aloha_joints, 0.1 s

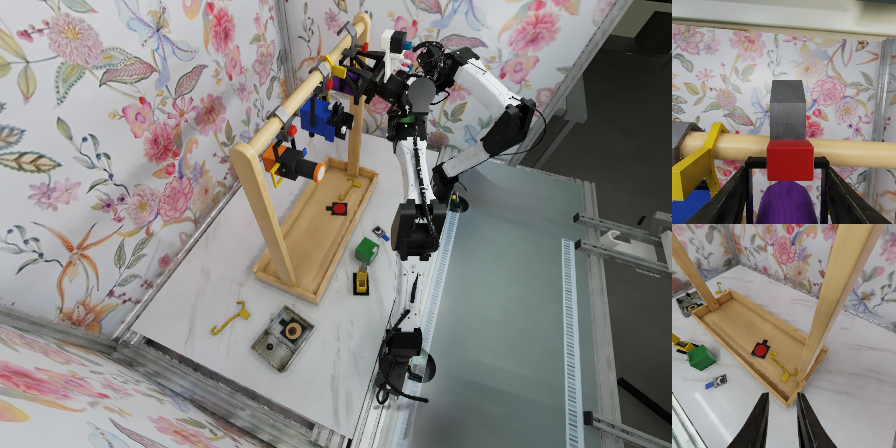R joints -36 62 73 -78 -56 -61, 238 -305 316, 67 54 -51, 62 -78 -2, 24. L joints -68 129 135 40 -59 37, 326 -136 540, 92 -1 38, -4 -100 7, 64. Camera 92 508 883, 22 -52 -83, -92 -38 -1
[-1.187, 2.245, 2.357, 0.691, -1.034, 0.651, 0.69, -0.633, 1.089, 1.275, -1.354, -0.975, -1.067, 0.26]

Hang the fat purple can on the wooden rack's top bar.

[-1.168, 2.263, 2.271, 0.701, -1.022, 0.637, 0.56, -0.633, 1.089, 1.275, -1.354, -0.975, -1.067, 0.25]
